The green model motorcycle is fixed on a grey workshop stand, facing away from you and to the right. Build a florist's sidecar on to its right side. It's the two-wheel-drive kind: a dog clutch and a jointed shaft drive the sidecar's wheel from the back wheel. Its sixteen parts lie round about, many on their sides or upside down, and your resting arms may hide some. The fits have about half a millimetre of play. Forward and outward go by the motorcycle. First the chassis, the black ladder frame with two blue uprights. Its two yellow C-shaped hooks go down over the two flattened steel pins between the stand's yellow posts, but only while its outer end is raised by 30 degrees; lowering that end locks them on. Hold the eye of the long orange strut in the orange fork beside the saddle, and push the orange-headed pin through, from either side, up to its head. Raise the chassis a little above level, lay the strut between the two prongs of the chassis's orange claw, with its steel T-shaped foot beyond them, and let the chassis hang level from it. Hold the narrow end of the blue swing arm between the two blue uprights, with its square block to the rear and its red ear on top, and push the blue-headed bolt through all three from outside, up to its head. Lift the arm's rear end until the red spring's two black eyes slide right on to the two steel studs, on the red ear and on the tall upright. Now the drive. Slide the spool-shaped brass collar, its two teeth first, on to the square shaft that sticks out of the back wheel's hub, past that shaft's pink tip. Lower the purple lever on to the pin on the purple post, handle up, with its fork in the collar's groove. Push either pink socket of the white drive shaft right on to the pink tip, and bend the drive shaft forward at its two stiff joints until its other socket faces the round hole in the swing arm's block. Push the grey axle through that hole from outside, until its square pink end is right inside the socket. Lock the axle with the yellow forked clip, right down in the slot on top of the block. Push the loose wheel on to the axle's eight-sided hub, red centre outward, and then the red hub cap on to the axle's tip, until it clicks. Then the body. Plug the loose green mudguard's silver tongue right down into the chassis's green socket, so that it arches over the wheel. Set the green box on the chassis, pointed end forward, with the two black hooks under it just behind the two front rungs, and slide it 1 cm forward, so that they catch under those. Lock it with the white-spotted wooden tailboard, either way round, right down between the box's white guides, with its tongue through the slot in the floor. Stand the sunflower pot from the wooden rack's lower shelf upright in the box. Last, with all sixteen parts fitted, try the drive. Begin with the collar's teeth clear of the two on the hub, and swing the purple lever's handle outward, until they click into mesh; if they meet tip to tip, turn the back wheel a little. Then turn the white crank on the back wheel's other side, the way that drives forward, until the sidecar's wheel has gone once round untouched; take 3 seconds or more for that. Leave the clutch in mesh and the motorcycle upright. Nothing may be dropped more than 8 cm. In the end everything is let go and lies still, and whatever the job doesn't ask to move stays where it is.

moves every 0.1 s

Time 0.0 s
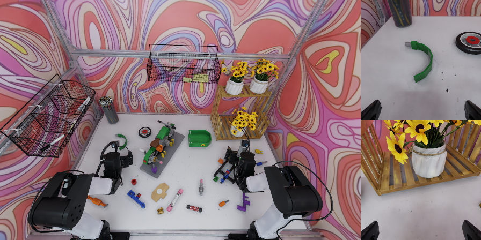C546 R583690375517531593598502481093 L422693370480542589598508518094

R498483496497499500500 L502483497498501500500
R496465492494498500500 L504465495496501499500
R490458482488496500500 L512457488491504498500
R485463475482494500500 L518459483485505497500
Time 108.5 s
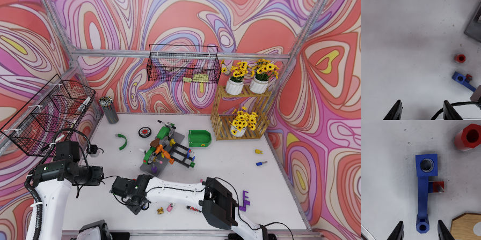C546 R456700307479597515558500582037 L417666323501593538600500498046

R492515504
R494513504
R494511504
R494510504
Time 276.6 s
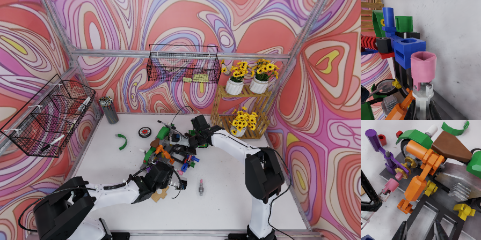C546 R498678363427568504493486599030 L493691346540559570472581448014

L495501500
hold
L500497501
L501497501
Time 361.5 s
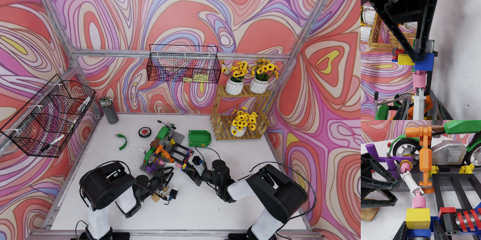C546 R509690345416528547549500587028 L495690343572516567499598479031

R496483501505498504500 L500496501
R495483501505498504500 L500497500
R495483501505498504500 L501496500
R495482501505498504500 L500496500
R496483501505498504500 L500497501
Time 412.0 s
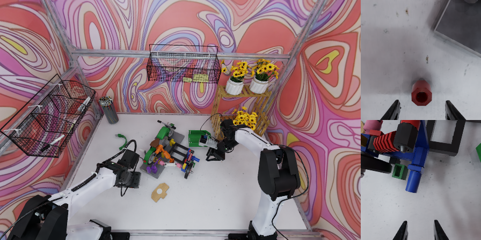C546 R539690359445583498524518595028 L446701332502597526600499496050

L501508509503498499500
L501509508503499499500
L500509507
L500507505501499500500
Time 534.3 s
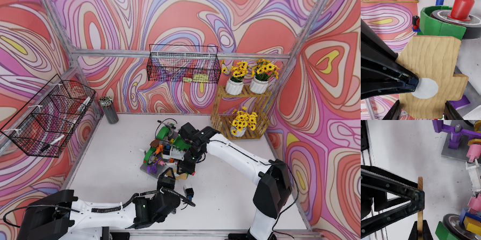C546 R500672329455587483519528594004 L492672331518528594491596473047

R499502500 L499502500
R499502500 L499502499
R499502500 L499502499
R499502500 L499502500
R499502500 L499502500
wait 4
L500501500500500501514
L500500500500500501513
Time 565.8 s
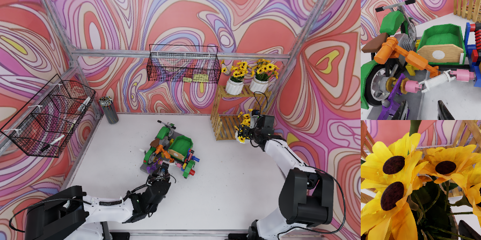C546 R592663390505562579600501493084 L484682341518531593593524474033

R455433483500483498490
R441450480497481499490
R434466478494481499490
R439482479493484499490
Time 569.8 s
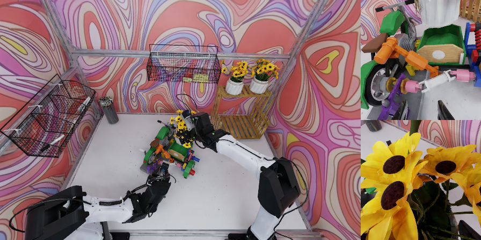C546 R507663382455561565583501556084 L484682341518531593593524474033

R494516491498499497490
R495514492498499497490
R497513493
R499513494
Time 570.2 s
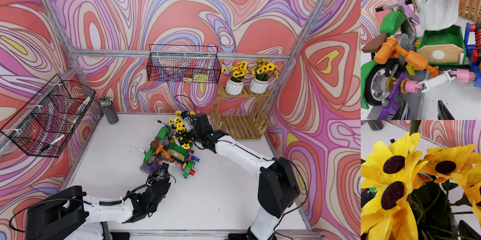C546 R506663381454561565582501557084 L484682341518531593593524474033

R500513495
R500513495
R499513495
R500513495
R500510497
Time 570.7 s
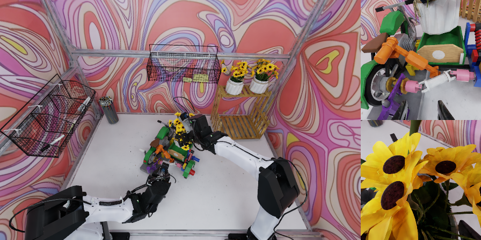C546 R505665380455562564582501557084 L484682341518531593593524474033

R501506499
hold
hold
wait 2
R499500501502500501490
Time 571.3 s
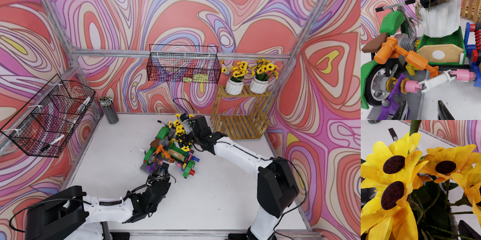C546 R506667380456563563582500557084 L484682341518531593593524474033

R498501501503500502490
R497505499503500501490
R497505498503500501490
R497501499503500501490
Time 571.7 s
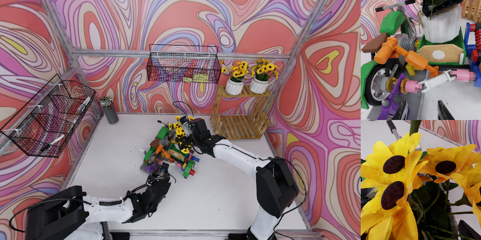C546 R505670379456563564582500557084 L484682341518531593593524474033

R497499500
R498498501
R498499501
R499500501
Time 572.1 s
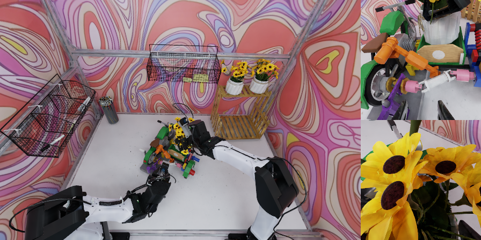C546 R505672379456562565582499557084 L484682341518531593593524474033

R499502500500500501490
R499503500
R499502500
R499502500
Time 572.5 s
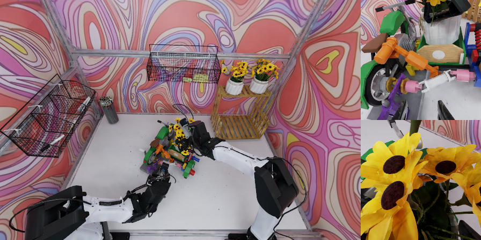C546 R505673379456562565582499557084 L484682341518531593593524474033

hold
hold
hold
hold
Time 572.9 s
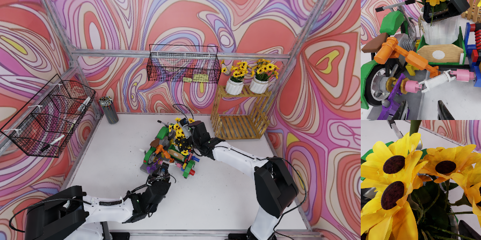C546 R505673379456562565583500556084 L484682341518531593593524474033

hold
R498503501
R498505502501499501490
R498509502
R499510500
R500509500
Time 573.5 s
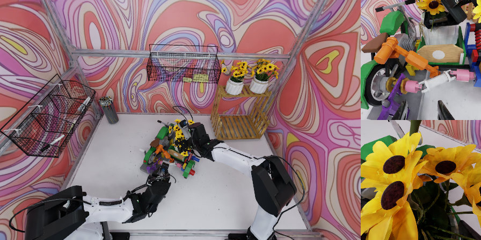C546 R505676379456562565583500556084 L484682341518531593593524474033

R500506500
R500504501500500500490
R499502501
R499502501
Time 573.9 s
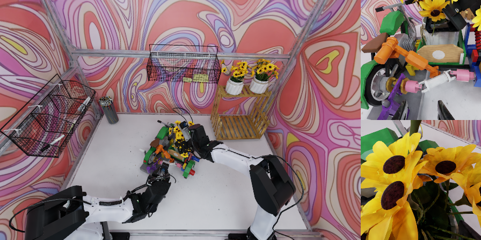C546 R505678379456562565583500556084 L484682341518531593593524474033

R500502501
R500504500
R500504499
R501504499
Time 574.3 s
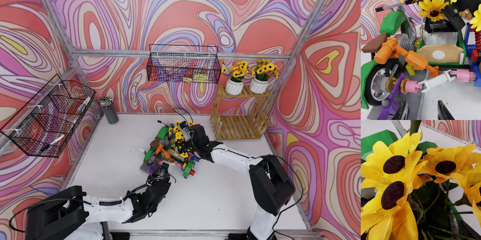C546 R505678379456561566583500556084 L484682341518531593593524474033

R501504499
R501504499
R501504499
R501504499
R501504499
R501504499
R501504499
R501504499
R501503499
R501503499
R501503499
R501502499
R500501499
R500501499500500499514
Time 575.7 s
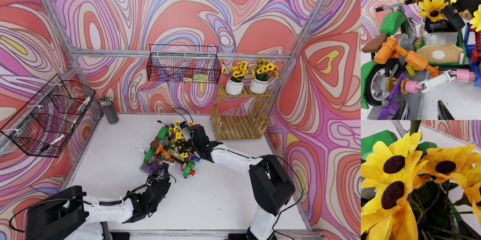C546 R505678379455561566583500556084 L484682341518531593593524474033

R500501499500500499510
R500501499499500499509
R501503498
R501504497
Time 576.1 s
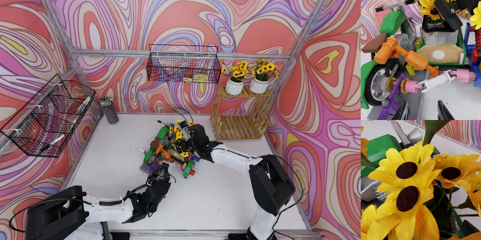C546 R505677380455560566583500556093 L484682341518531593593524474033

R501504497
R501504498
R501503498
hold
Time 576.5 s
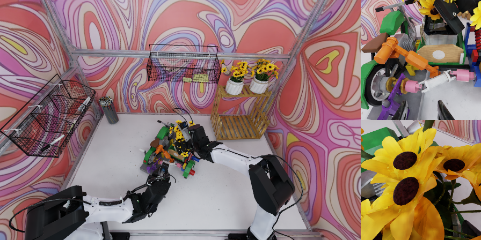C546 R505679379456562565583500556093 L484682341518531593593524474033

hold
R499497501
R499497501
R499497501
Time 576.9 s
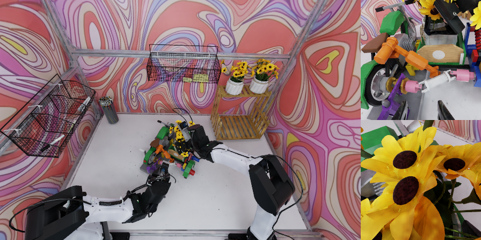C546 R505679379456562565583500556093 L484682341518531593593524474033

R499498501
hold
hold
hold
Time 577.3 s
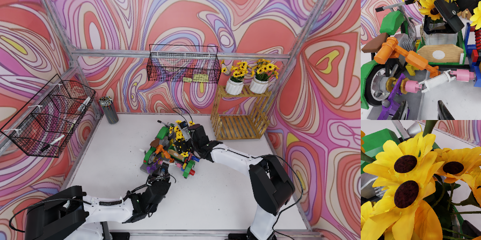C546 R505678379456562565583500556093 L484682341518531593593524474033

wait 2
R503498495 L495492494496502500500
R507496490 L490483489492505500500
R509492487 L483477486485508499500
R512488484 L480480486480511499500
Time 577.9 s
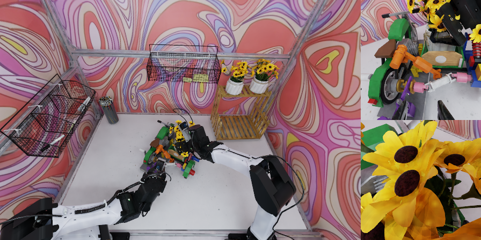C546 R506678378456563564583500556093 L479673339523534591593518470033

R517479476 L480496486477512502500
R522474469 L481511484476514505500
R523477468 L487520483477513507500
R524478467 L489517485479513505500
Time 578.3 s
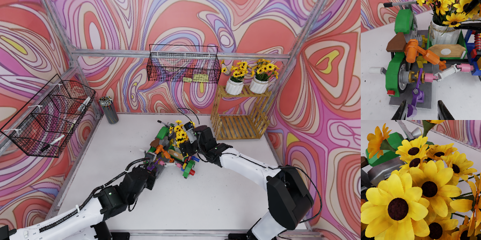C546 R510671372455561566583500556093 L472670338528547583592513462033

R526483465 L491510487482513503500
R525488466 L491506489486512501500
R525487466 L495505489487513501500
R523488469 L499506489488513500500
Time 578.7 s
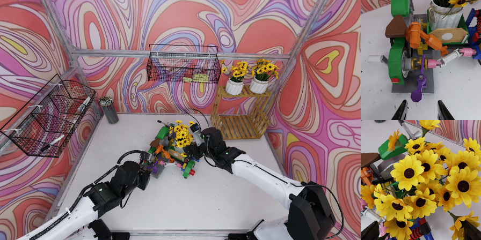C546 R517663362455560566583500556093 L466673336533561572588507454033

R522492470 L500505491489513500500
R519496474 L502503492491512500500
R514502482 L501504495492511499500
R509506487 L500504498493511498500
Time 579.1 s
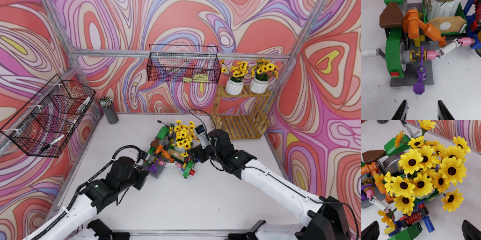C546 R520659356455560566583500556093 L464675335537567564585503448033

R507509491 L501504499494509498500
R506508493 L504504499496507499500
R505506493 L507503499498506499500
R505505494 L505503501499504499500
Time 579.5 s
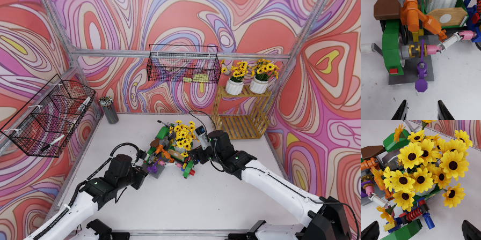C546 R521660355456561565583500556093 L463678335539570560583501445033

R504503495 L503504502
R503500497 L502506503500502499500
L502508503
L502507502
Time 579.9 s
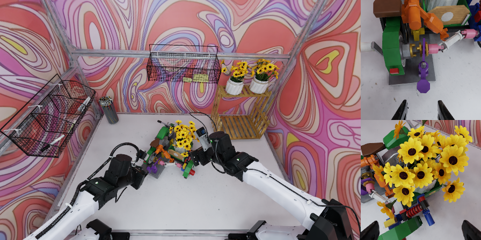C546 R522661354456562565583500556093 L462679336539570560583500445033

L503505502
L504501502
L504501501
L504502500
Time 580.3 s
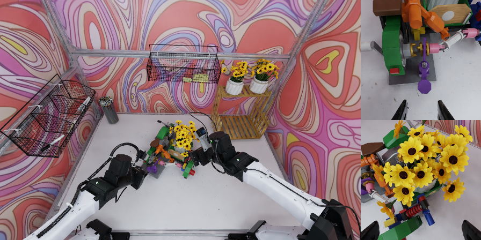C546 R522661354456562565583500556093 L462679336540570560583500444033

L504502500
L503502500
L502501500
hold
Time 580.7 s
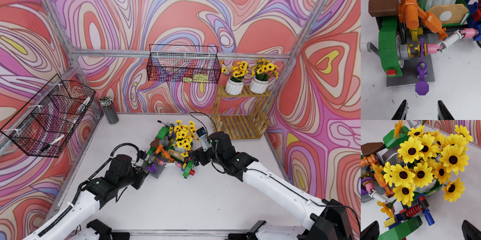C546 R522661354456562565583500556093 L463680336541569559582500443033

hold
hold
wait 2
L504503507501499500500
L508506514503500499500
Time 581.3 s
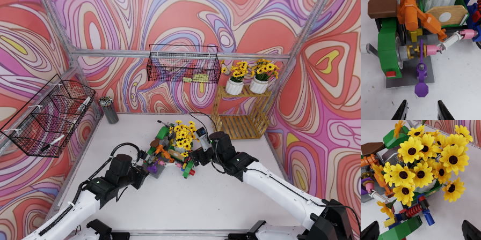C546 R522661354456562565583500556093 L464680337541569559582500443033

L510510518
L509509518503499499500
L508503514503499498500
L508499507502498499500
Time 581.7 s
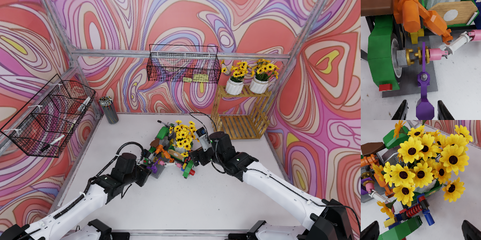C546 R522661354456562565583500556093 L466685341541569559582499443033

L508499500
L506500498
L505500498
L505500498
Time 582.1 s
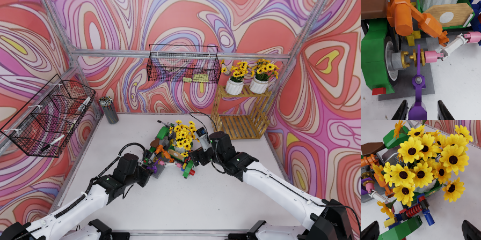C546 R522661354456562565583500556093 L468685340542569559582500442033

L506499498
L506499498
L506500498499498500500
L508500497499500500500
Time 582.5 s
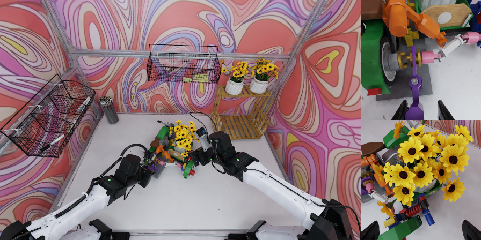C546 R522661354456562565583500556093 L469685340541569560582501443033

L507499498
L505498499
L504497499
L504497499
L504497499
L504497499
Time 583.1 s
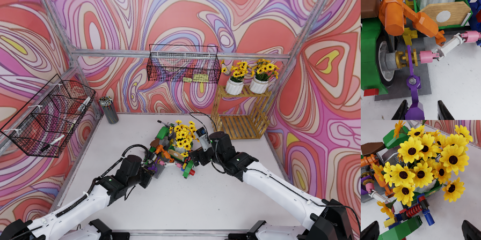C546 R522661354456562565583500556093 L469685340540569560582501443033

L504497499
L504497499
L503497500
L502498500
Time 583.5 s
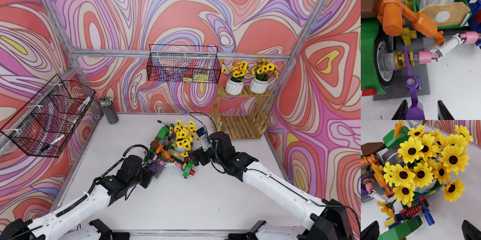C546 R522661354456562565583500556093 L470685339540570559582501443033

L502498500
L502498500
L502498500
L502498500
L502498500
L502498500
L502498500
L501499500
L501499500
L502499500
L498500500499501500500
L494503500
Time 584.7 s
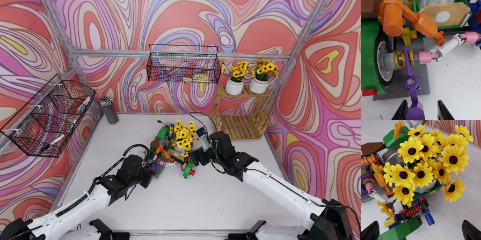C546 R522661354456562565583500556093 L470685339540570559582501443033

L490498495
L488493490498501501500
L486487487500500501500
L486484487501500501500
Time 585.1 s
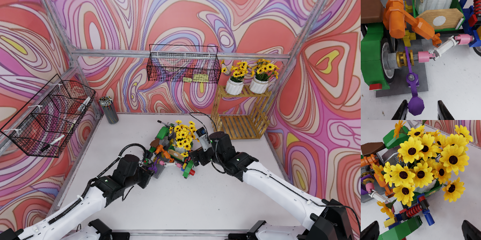C546 R522661354456562565583500556093 L469681337543568559582499442033

L485485491497497498500
L483486495494494496500
L479492502489489493500
L478497504486485489500
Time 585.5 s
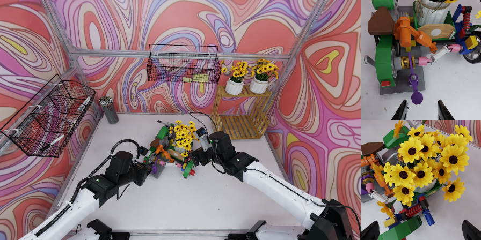C546 R522661354456562565583500556093 L467673337547566559583490445033

L478502506484483487500
L480504507482483485500
L481505509482483484500
L482505510482483483500
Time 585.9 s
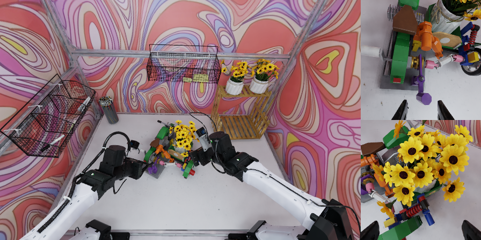C546 R522661354456562565583500556093 L462671341549566557587469461033

L483505511483483483500
L483506511483483483500
L483506512483483482500
L483506513484483482500
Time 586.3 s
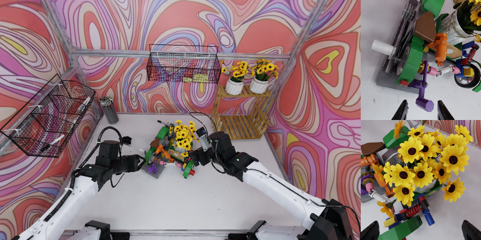C546 R522661354456562565583500556093 L459671345553566554584449480033

L484506513484483482500
L485505514485483483500
L485504515487483483500
L485503516488484484500
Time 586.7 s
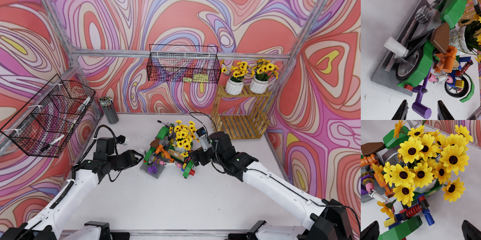C546 R522661354456562565583500556093 L456672349557564552574433501033

L485504516489484485500
L486504516489485486500
L486505515489485486500
L485505515490485487500
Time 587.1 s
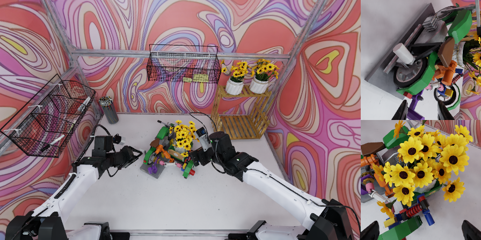C546 R522661354456562565583500556093 L455673353560561552562424518033

L485506514490485487500
L486506514490486488500
L486506513491487489500
L486506513491487489500
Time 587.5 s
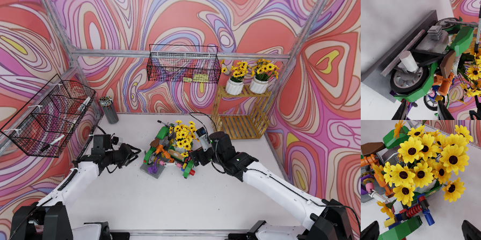C546 R522661354456562565583500556093 L453673356562559552550419532033

L487506513491487489500
L487506514491486489500
L487506513492487489500
L487507512493487490500
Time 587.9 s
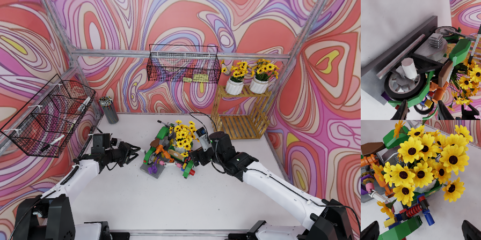C546 R522661354456562565583500556093 L452674359564556553537417542033

L486509513494488492500
L487512513494490493500
L487513510495492496500
L488514507496493498500
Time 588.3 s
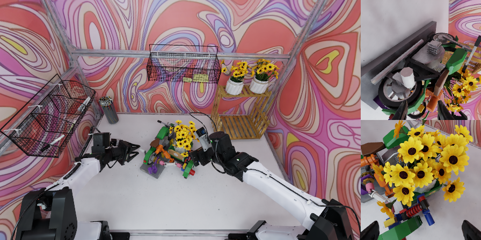C546 R522661354456562565583500556093 L452675363564553555528417548033

L489514505497495500500
L489516505497495501500
L489519504497496502500
L489520503497496502500
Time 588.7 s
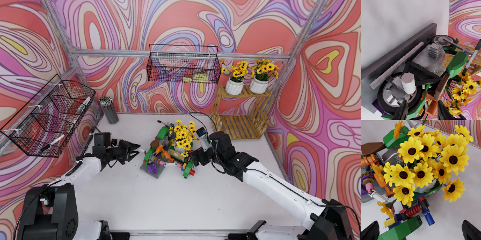C546 R522661354456562565583500556093 L452676364565553555527417548033

L490518502497496502500
L490517501497496502500
L490516499497496502500
L490515499497496502500
